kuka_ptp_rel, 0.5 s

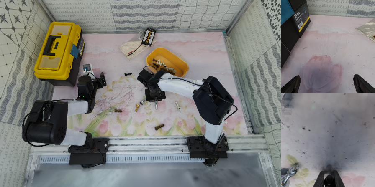R joints 47 114 75 -51 1 41, 244 -45 17, -1 -1 -100, 10 -99 1, 13. L joints -6 89 21 43 -11 -3, 378 293 76, 89 7 -44, 8 -100 0, 84. Camera -36 24 838, 36 1 -93, -1 -100 -2

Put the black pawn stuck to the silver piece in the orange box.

R: PTP_REL {A1 -0.49, A2 -0.45, A3 3.24, A4 -3.74, A5 0.01, A6 -0.47}
R: GRIP(0.0)
L: GRIP(84.2)
